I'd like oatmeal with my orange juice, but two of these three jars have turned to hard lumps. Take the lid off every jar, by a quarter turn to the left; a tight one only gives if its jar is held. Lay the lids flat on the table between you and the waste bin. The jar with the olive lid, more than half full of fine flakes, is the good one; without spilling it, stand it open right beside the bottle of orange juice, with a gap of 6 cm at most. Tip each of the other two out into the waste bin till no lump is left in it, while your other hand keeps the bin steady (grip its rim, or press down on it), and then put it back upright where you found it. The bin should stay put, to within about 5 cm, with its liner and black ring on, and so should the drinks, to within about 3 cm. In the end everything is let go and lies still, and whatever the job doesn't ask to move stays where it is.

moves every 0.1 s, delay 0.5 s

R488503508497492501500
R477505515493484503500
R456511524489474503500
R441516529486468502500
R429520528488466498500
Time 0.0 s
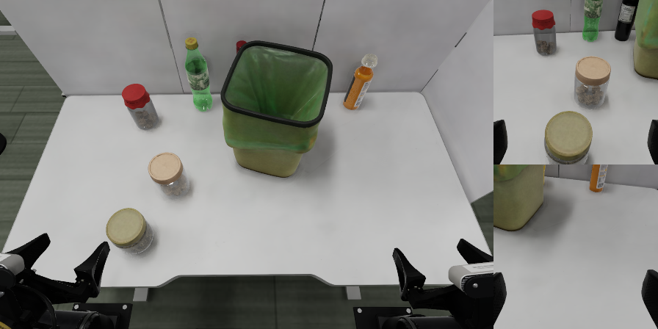C559 R578620281493546589599494511100 L434615282515547587599495486099

R422521525492466495500
R419520522499470493500
R420519522504473492500
R420518521509474493500
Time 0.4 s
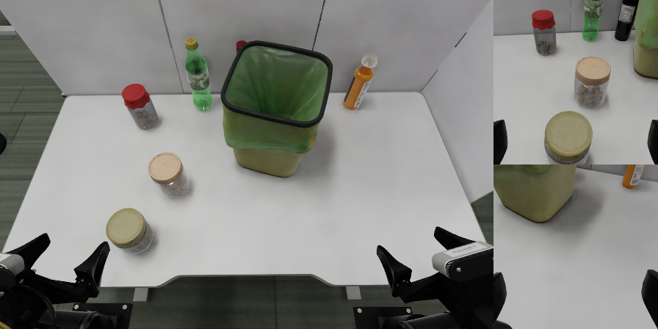C559 R566623287471555578593499536100 L434615282515547587599495486099

R417516519511473495500
R415514516512473500500
R414515513510473503500
R414517511507473507500
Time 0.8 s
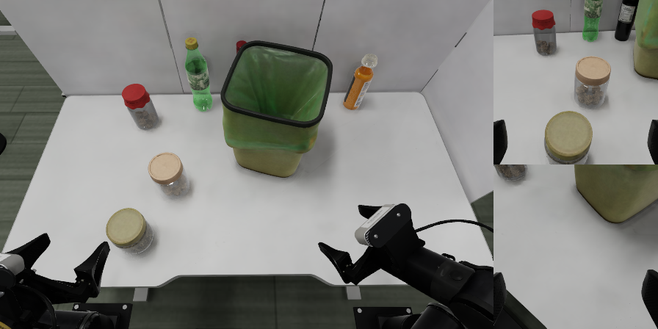C559 R540630295449564558572496569100 L434615282515547587599495486099

R413516509504473510500
R413516506500473515500
R414516506497473517500
R418515507494474520500
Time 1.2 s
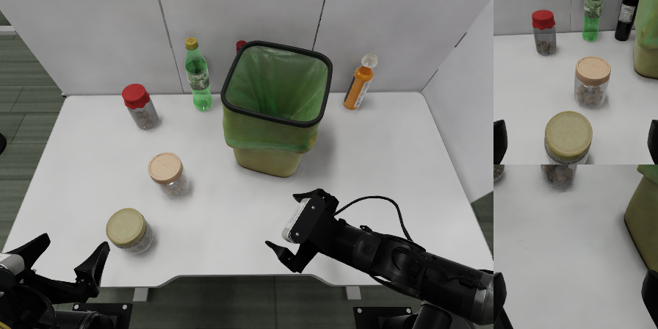C559 R513639301437562546548485586100 L434615282515547587599495486099

R421515505491474522500
R437515502491477520500
R451515499491480518500
R473509499494487511500
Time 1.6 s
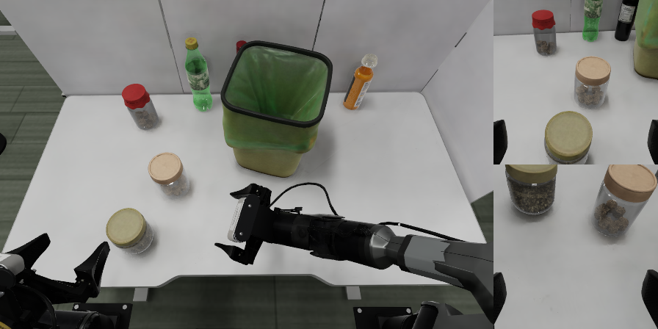C559 R484645304419552525522487597100 L434615282515547587599495486099

R488503499497494506500
R497499501499498502500
R499499502
R499499502
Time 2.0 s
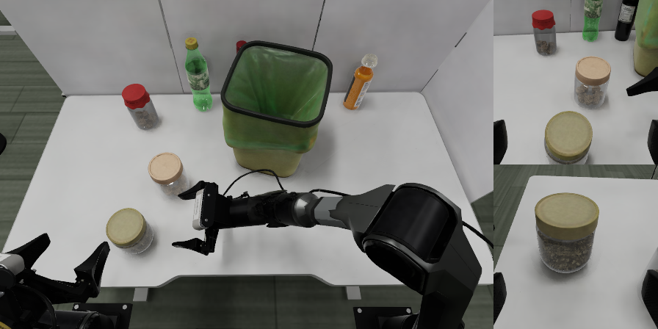C559 R460652305406534497497498600100 L434615282515547587599495486099

R500500502
R500500502
hold
hold
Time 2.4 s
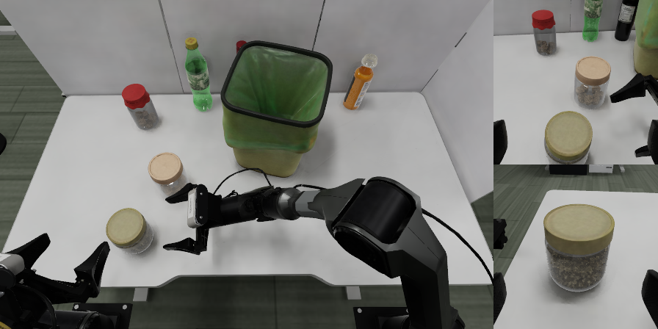C559 R457653304405530492491500600100 L434615282515547587599495486099

hold
hold
R486512501499500502500
R472524502499500503500
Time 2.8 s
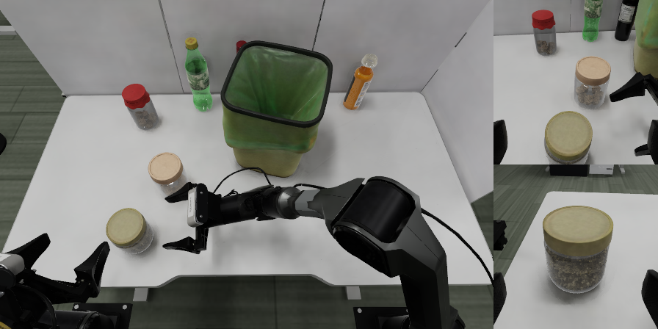C559 R457653305405529491491500600100 L434615282515547587599495486099

R457536500499501503500
R448540495500501503500
R449532493
R454526495
R465517498
R473512499
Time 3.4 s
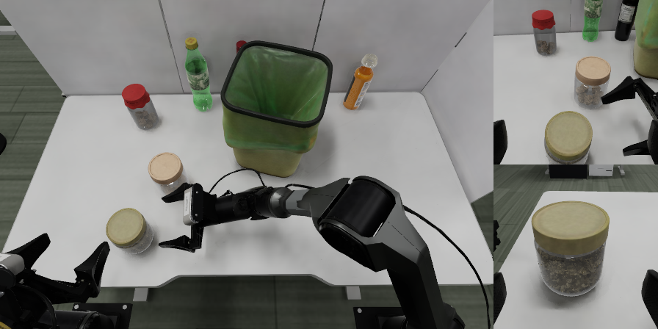C559 R450660306404527491492502600100 L434615282515547587599495486099

R485507500
R492503500
R497501500
R498500500
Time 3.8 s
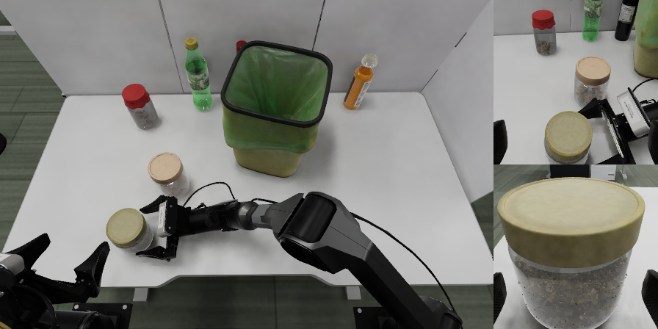C559 R435670304404525491491501600100 L434615282515547587599495486099

hold
hold
hold
hold
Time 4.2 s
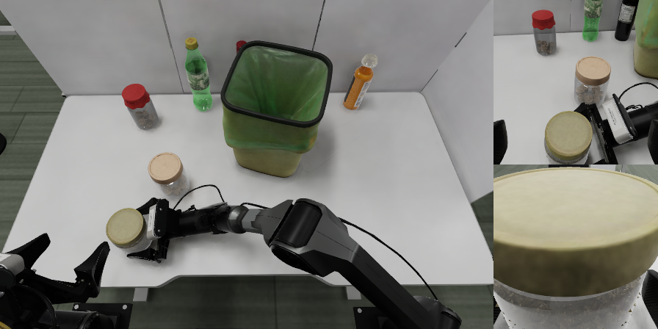C559 R431672304404525491491501600100 L434615282515547587599495486099

hold
hold
hold
R500498499500500500460 L504498502498506505500
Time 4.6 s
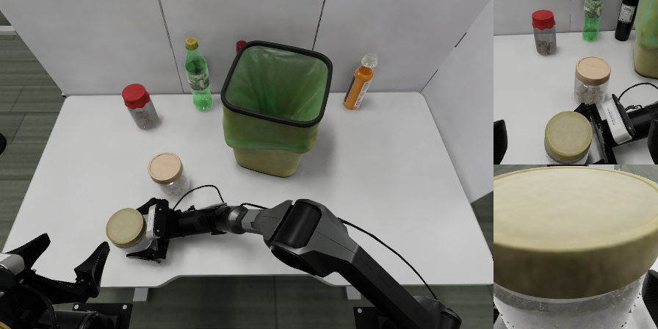C559 R431672304404525492492501600100 L434615282515547587599495486099

R499497498501500500460 L507495505496512511500
R500497499501500500460 L513492508494520518500
R500497499501500500460 L517490511493525522500
R500497499500500500460 L520491513494529524500
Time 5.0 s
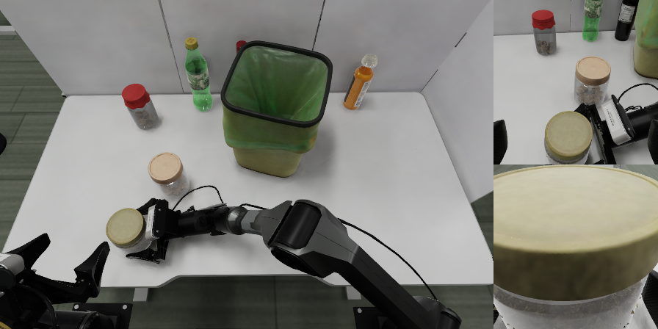C559 R431672304404526492492501600100 L434615282515547587599495486099

R500497499 L523492514494532524500
R505488500 L525494514494533523500
R510478501 L526496515495533523500
R529470507503502500490 L527498515496534522500
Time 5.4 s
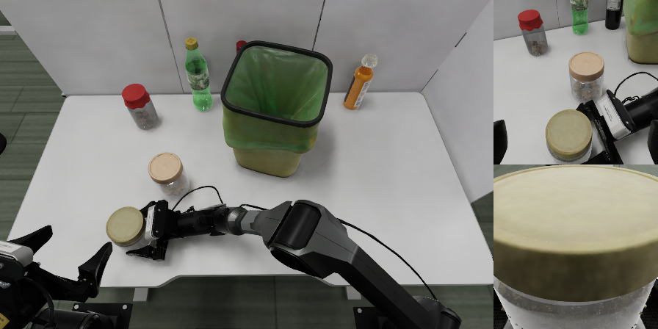C559 R431672304404526492493502600085 L437613284521554582595510469099

R545463511505504501490 L528499515497534522500
R564467517508507500490 L529502515498535521500
R575472519509509501490 L532504514498535519500
R581478514510511500490 L535506513498536518500
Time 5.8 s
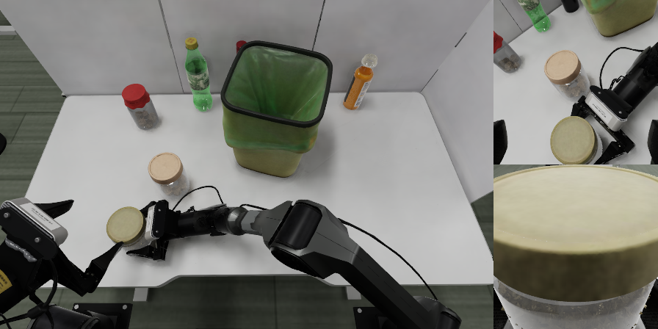C559 R432672303404528493493502600085 L444610289532566568571530437099

R583481509511511500490 L537507511498537517500
R579482502512511499490 L538510510498537516500
R576483497512511499490 L538512508498537515500
R562485495511509499490 L540515506499538514500
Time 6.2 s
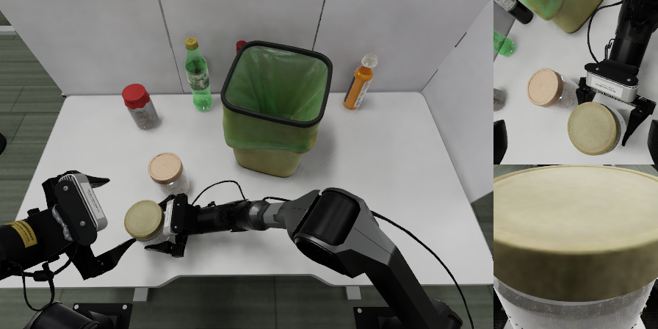C559 R451664307405532501500497600085 L453610294537577553532542415099

R551487494509507500490 L541517504499538514500
R529489497507504501490 L542520501499538513500
R513490499504502503490 L542523500498538512500
R503491501503501503490 L540523497498537510500
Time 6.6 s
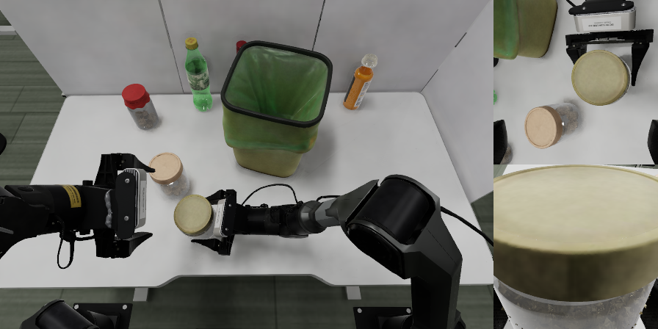C559 R479660308408536516512487598085 L464613299539585535487543411099

R501491501502500504490 L538524495498536509500
R500492501502500503490 L532522493498530508500
R500492500502500503490 L527519492498525506500
R500494500 L516511493498515503500
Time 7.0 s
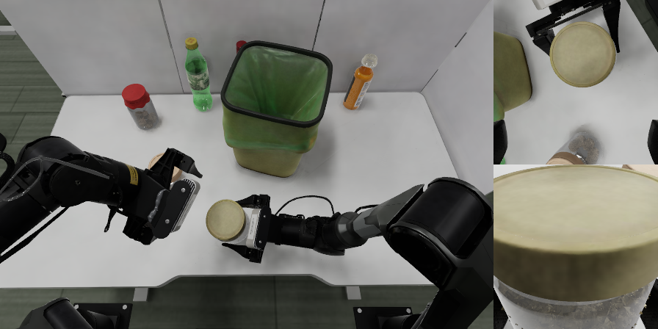C559 R491659306411538524517480597085 L476619301537591520449538423099

R500496500 L508506495498508502500
R500498501 L504502496498503501500
L503501496
L502502495
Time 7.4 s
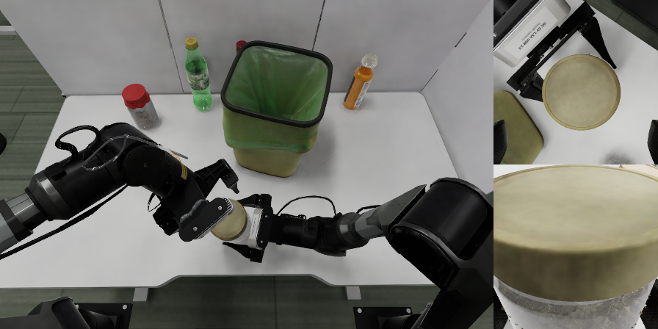C559 R492658306410536525518479596085 L489627301532595505419530450099

L501502496
L501501497
L501501498
hold
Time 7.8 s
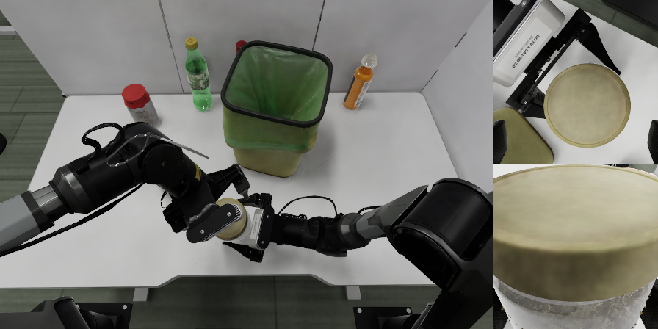C559 R492657306410535525519479596085 L491628300531595504416530455099

hold
hold
hold
L502512499498501502500
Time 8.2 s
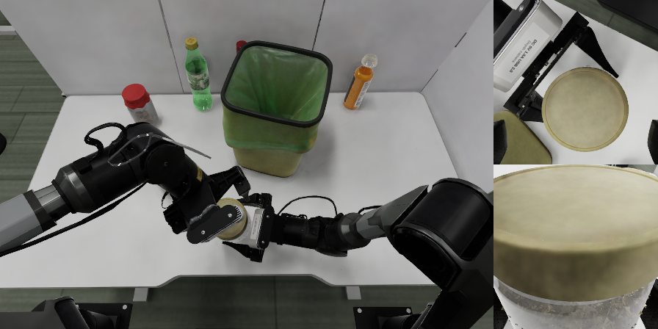C559 R492657306410535525519479596085 L491629300530595502415528456099

L504524498495502505500
L504529499495502505500
L503530500496501504500
L502523502
L503518503
L502510503
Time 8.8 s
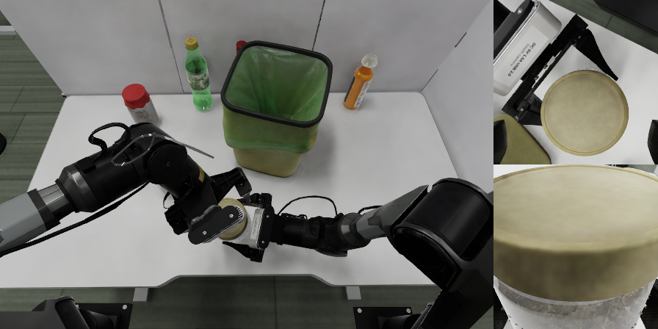C559 R492657306410535525519479596085 L492631299528596499414525456099

L501506502
L500503501
L499503501
L499503501
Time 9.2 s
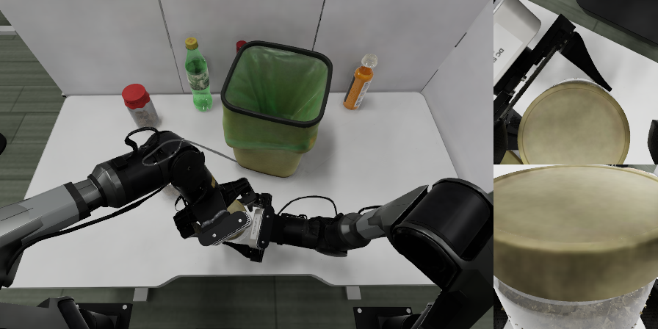C559 R492657306410535525519479596085 L492639299524597494412519456099

L499502501
hold
hold
hold
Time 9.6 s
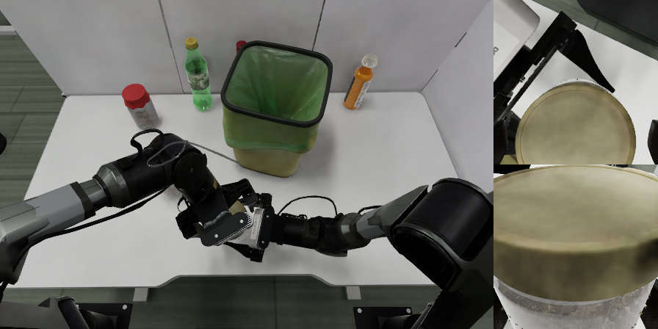C559 R492657306410535525519479596085 L493640299524597495412520456099

L499500502500500500460
L499501502500499500460
L500500502500499500460
L500500501500500500460
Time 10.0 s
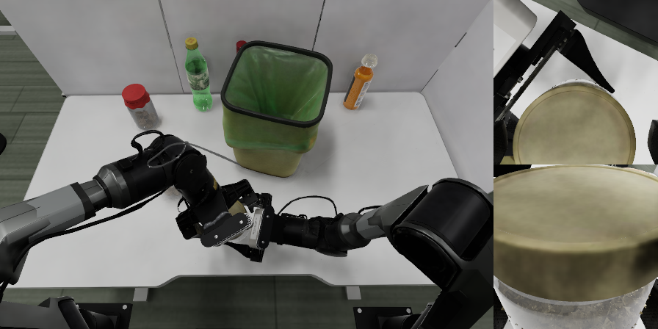C559 R492657306410535525519479596085 L493641299525597495413520456099

L500501501500500500460
L500500501500500500460
L500500501498487497490
L500500502496474495490
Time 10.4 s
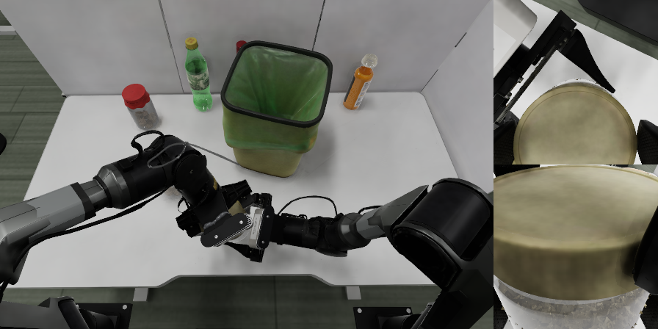C559 R492657306410535525519479596085 L493641299525597495412520456083

L500500502494456491490
L500499502492445489490
L500499501490439488490
L499499501490438488490
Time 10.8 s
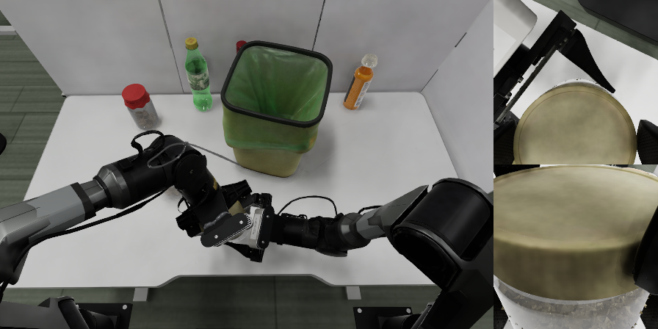C559 R492657306410535525519479596085 L493641299525597495413520454083

L498499501490438488490
L498500499490439488490
L498500499491445489490
L498501498492450490490
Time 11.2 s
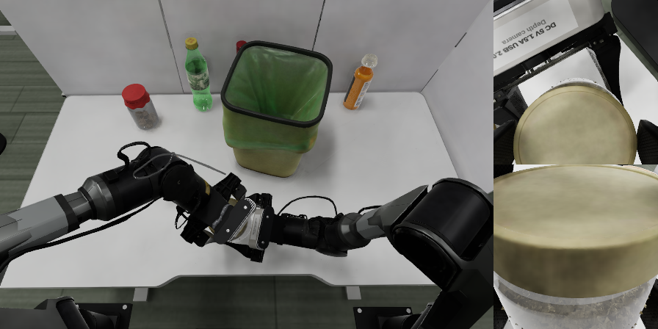C559 R492657306410536525518478596085 L493641300535594504446523419083

L496488495495469494490
L494476492497484497490
L493469490499496500490
L494467489
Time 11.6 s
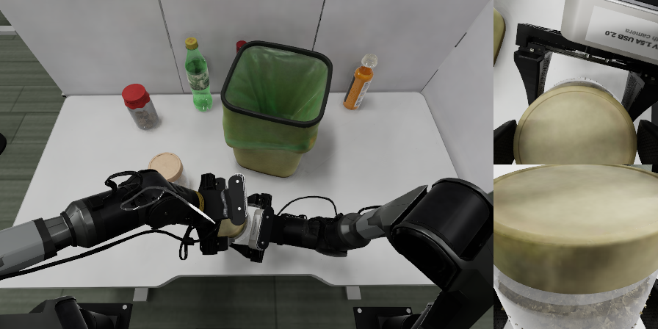C559 R492657306410536525518478596085 L494641301538589523523516404083

L496478492
R501502499 L499486496
L501491499
L502493499
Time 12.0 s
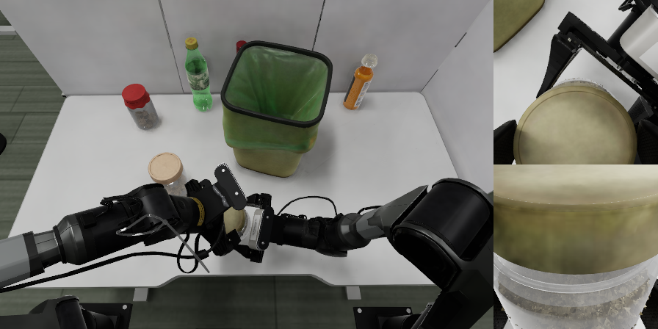C559 R492656306409534525518479596085 L492636300535589530549510413083

L502493499
L502493499
L501494500
L501496500
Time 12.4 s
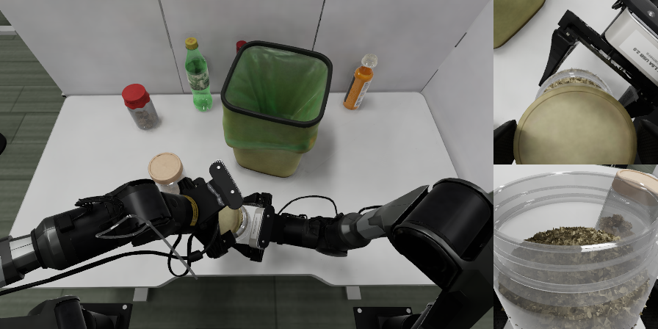C559 R492656306410534525519479596085 L491632298533590529548510413083

L500498500
hold
hold
hold
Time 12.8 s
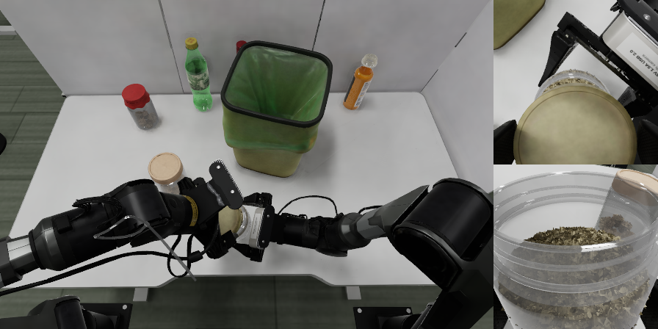C559 R492656306410534525519479596085 L491631298534589530549510413083

R512493507500507498490
R524485515501514497490 L500499500
R543476522501523496490
R557472526499530496490
R569474520496533497490 L501515503497497501490
R575477513492534498490 L502530506494494503490
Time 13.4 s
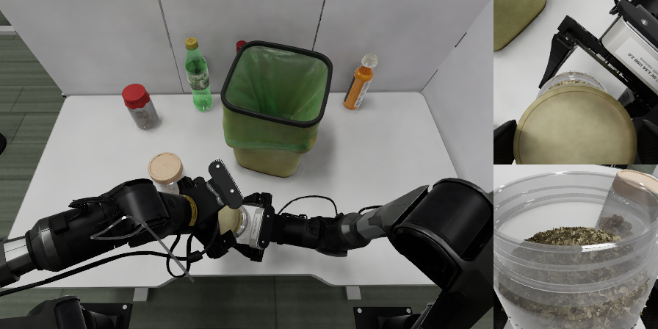C559 R492656306410535527520478596085 L491630298535589530549510413083

R577486500488534501490 L500552509491490505490
R578494490485533504490 L497569511488486506490
R574505493483533507490 L492576509487484506490
R568513500483534509490 L489578507488483506490
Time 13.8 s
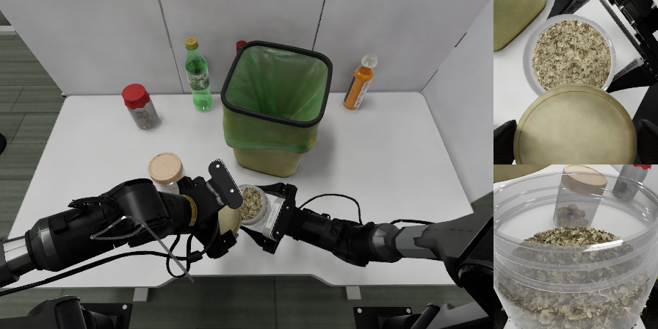C559 R506647313421537548542476587085 L491630298535589530549510413083

R556514526488532507490 L489569504490486505490
R548513548492530504490 L489561502493489503490
R541511564497525502490 L492547501496493502490
R536509572500522502490 L494538501498496501490
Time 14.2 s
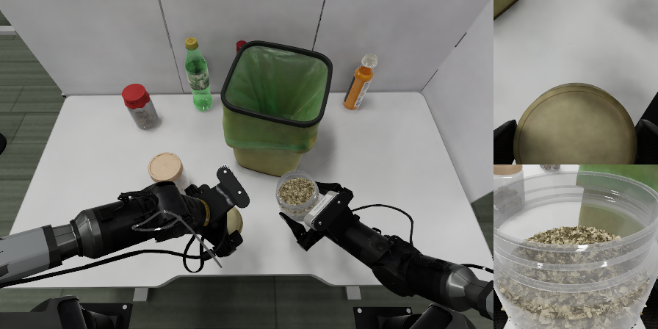C559 R535641312446543572576489564085 L491649301525594523559504419083

R535509574503520502490 L496528501
R533510574505517501490 L496522501
R534512573506514501490 L496515500
R535514573507513502490 L495510500
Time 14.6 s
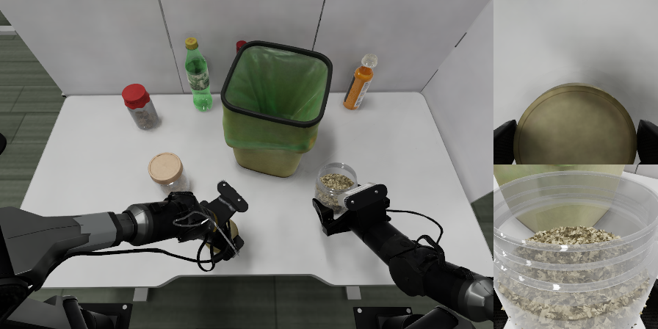C559 R554647323472551581594499533085 L488669301517597517569500428083

R535514573509511502490 L495507500
R533514573511509501490 L495506500
R532514572514506500490 L495506500
R532514572516505500490 L495506499
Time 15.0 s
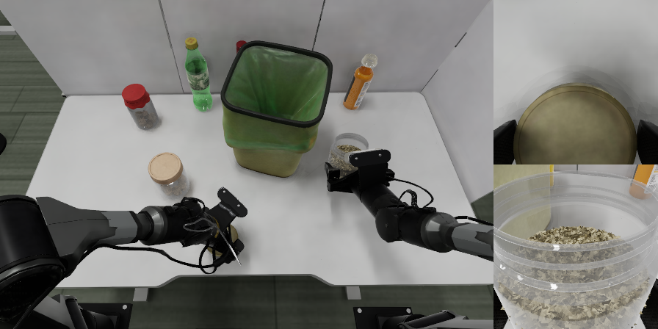C559 R566652346490549586599499512085 L488675301517597517570500429083

R527518561514503500490 L496505499
R521521551513502500490 L497503499
R512522534509500501490 L498502500
R505522522506499501490 L498502500
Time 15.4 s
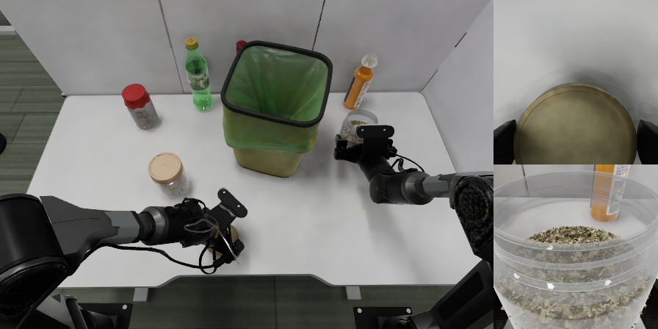C559 R578658370501541591600499499085 L488676301517597517570500429083

R501516513503499501490 L498502500
R499511510 L498502500
R499504508 L498502500
R499500506 L498502500
